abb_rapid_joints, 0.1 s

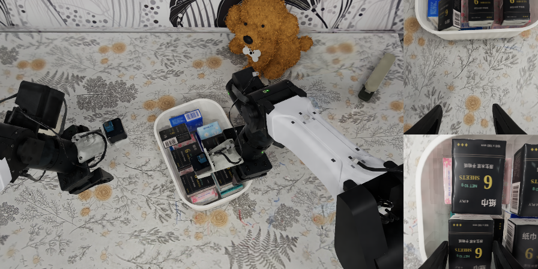R joints 25 119 93 -64 -18 -88, 333 -87 71, -12 29 -95, 92 40 0, 54. L joints -12 90 66 -48 23 51, 318 167 129, 21 -43 -88, -92 -39 -3, 60. Camera 52 -39 808, 44 2 -90, 2 -100 -1
T_ROB_R: MoveAbsJ [25.2,118.9,93.0,-64.0,-18.3,-88.0], vmax, fine, tool0;
T_ROB_R: g_MoveTo 53.5;
T_ROB_L: MoveAbsJ [-12.5,90.0,66.5,-47.9,23.3,50.6], vmax, fine, tool0;
T_ROB_L: g_MoveTo 59.5;

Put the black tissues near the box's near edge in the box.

T_ROB_R: MoveAbsJ [25.2,117.9,95.7,-67.3,-18.1,-87.5], vmax, fine, tool0;
T_ROB_R: g_MoveTo 53.4;
T_ROB_L: g_MoveTo 60.3;
